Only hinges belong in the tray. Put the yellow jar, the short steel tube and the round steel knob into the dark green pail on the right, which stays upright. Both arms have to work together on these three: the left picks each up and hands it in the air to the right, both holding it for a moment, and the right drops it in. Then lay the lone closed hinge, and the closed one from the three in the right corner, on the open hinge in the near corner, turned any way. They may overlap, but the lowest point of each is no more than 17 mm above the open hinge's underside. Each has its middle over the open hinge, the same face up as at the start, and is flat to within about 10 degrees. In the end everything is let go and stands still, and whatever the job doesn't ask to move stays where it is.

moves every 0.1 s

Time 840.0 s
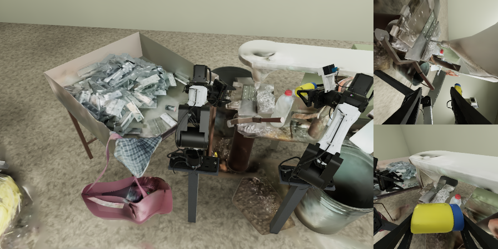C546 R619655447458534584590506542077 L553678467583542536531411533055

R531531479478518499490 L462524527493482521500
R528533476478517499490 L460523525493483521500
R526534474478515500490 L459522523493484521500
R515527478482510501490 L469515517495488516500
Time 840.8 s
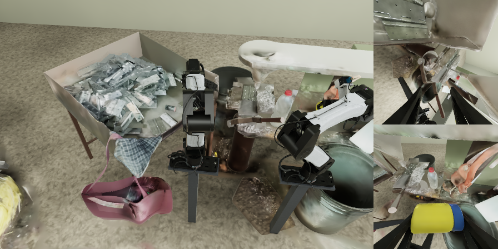C546 R641668438491560580600506506077 L535689478555570546545429554055

R515529476483507505490 L467510514495489514500
R517530475483508505490 L465510515494489515500
R519533475483507506490 L465511515494489515500
R517535476484506507490 L464511515494489515500
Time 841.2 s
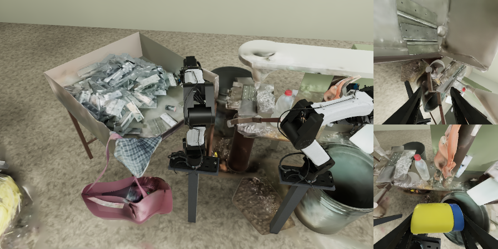C546 R652676431501572570600505493077 L526693482539580545549440564055

R518537476484505507490 L464511514494489515500
R510529481487503507490 L471507511495491511500
R510529482488502506490 L471507510496491511500
R511532482487502506490 L468508510495491512500
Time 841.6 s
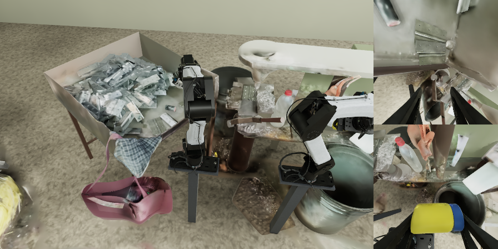C546 R659684427503579561599506488077 L519696485528586544550448569055

R514536480486503507490 L465510512494490514500
R508530484489502507490 L471507510495491511500
R507531484489502507490 L470507509495491512500
R507534483488502507490 L467508509495490512500
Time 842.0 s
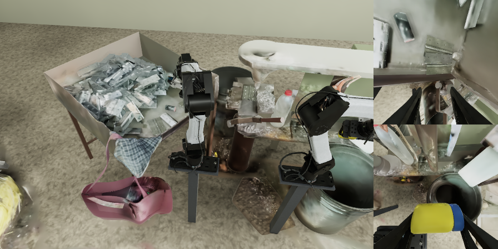C546 R668693422505585552598504483077 L511699488514591540550459576055

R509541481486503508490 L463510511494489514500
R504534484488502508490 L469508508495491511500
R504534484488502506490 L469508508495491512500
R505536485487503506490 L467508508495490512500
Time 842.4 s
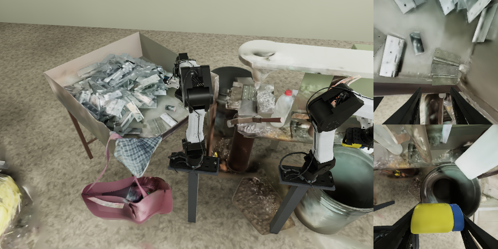C546 R674703418506591542598503481077 L503702491502593536548468582055

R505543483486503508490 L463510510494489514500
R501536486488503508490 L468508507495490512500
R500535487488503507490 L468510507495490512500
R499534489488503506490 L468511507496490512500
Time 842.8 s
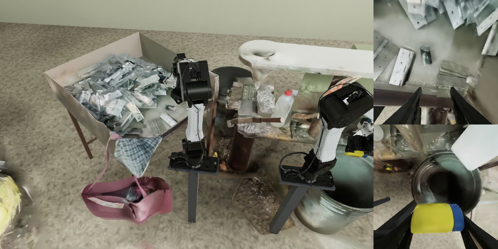C546 R680713415507594532597501478077 L495706492490595529546479586055

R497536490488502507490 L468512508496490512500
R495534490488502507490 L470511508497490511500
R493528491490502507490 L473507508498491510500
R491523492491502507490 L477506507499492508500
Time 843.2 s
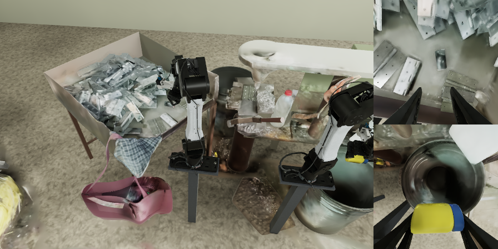C546 R684722413508597524597498477077 L489710494480595524543487589055

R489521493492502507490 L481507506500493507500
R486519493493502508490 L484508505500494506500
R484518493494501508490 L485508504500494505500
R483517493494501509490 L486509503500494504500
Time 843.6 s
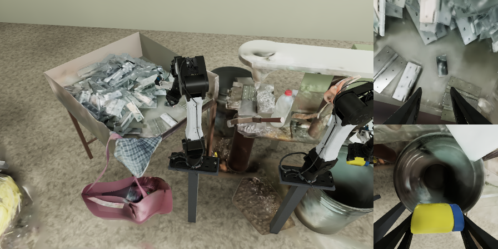C546 R686725413510598520597495476077 L487712495477595523542489590055

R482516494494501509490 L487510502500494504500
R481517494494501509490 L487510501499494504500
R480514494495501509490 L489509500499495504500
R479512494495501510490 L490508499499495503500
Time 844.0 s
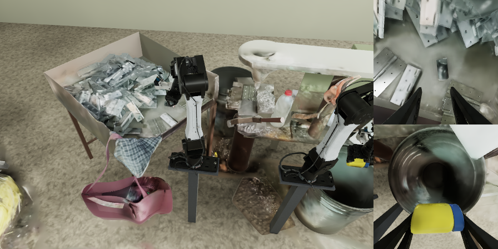C546 R687728412510598517597494475077 L486713496475594523541489591055

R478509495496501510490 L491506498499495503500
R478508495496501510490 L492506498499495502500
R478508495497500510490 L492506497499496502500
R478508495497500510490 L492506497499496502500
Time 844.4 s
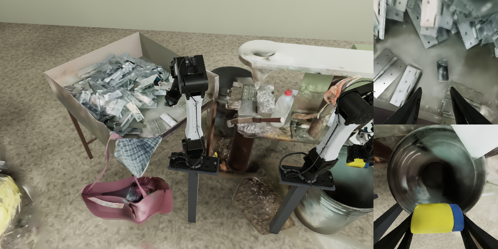C546 R687728412510598516597494475077 L485713496474594523540489591055

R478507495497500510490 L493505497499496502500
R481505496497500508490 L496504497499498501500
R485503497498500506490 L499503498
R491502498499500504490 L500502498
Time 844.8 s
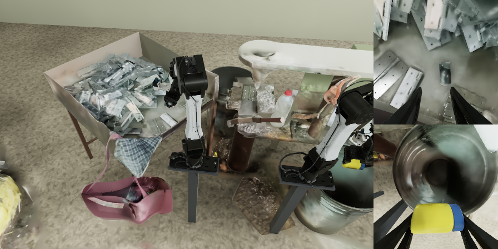C546 R683729411504599514597500475077 L483715496472594521538490592055

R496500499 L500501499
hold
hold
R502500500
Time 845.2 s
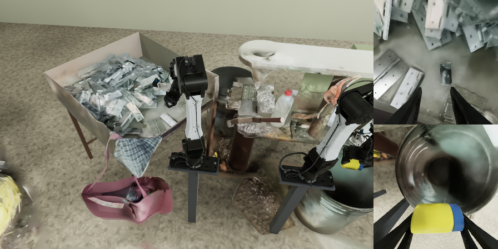C546 R682730411502599514597502475077 L483715495472594521538491592055

R503499500
R503499500
R503499500
R503499501
R502499501
R503499501
R503499500
R503499501
R502499501
R502499501
hold
L500499507500497500500
L499498513499495499500
L499497517499494499500
L499494514500495500500
L500494510500495500500
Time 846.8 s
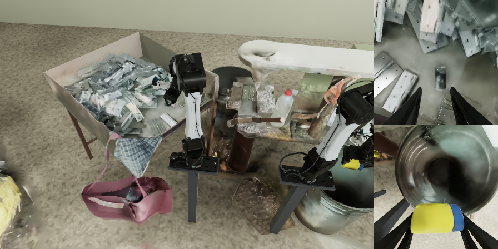C546 R682730411502599514597502475077 L482715500472594520534490594055

L500496508500495500500
L500497510499495500500
L500497511499495500500
L500496511500495501500
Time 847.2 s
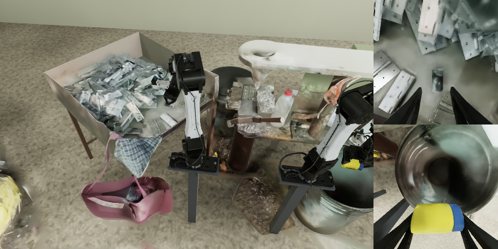C546 R682730411502599514597502475077 L482715502472594518530491595055

L500496509500495501500
L500497506500497501500
L501497504
L501496503
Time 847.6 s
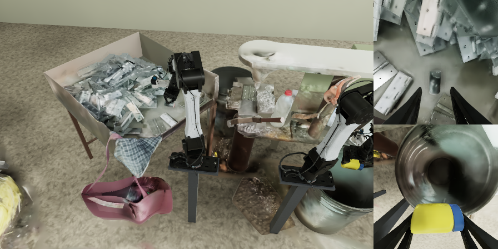C546 R682730411502599514597502475077 L481715504472594518527490596055

L502496503
L502496503
L501496503
L501497503
L502498501
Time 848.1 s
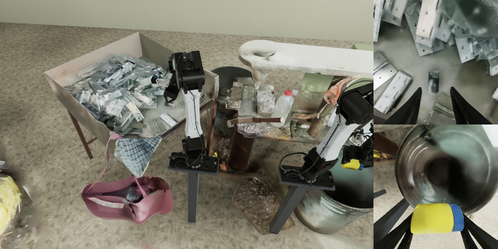C546 R682730411502599514597502475077 L481715504471594518527490596055

hold
hold
hold
hold
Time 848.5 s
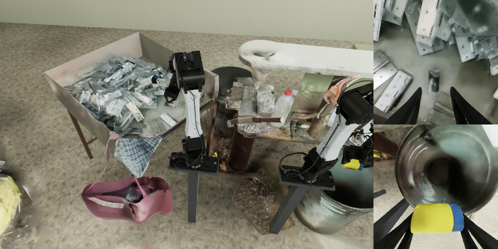C546 R682730411502599514597502475077 L482715504471594517527491596055

hold
R500500500500500500519 L498505500498499500500
R500500500500500500519 L496511499497499499500
R500500500500500500517 L495517498495498499500
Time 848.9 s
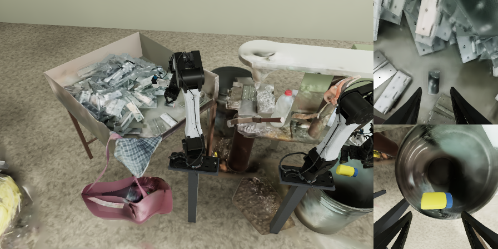C546 R682730411502599514597502475094 L482716504471594516526492596055

L495519497495498499500
L496517498495499499500
L496513498497499499500
L495509499498499499500
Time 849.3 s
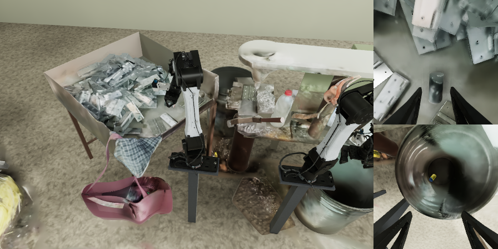C546 R682730411502599514597502475094 L482722504472595510526498597055

L495508499498499499500
L495508500
L495509499498499499500
L496509499498499499500
